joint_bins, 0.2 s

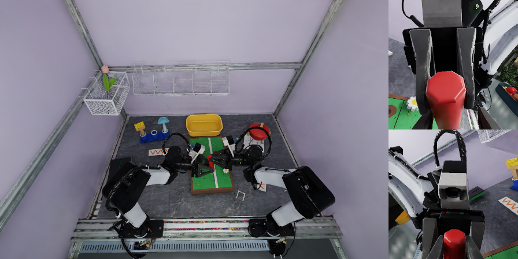R joints 25 90 31 68 -64 38, 251 -23 223, 2 100 7, 88 1 -48, 20. L joints -33 95 35 56 63 -23, 224 -25 186, -11 -99 -3, -88 9 46, 47. Camera -118 54 877, 64 0 -77, -1 -100 -1

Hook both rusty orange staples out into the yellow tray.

128 128 128 128 128 128 0 128 128 127 128 128 128 133
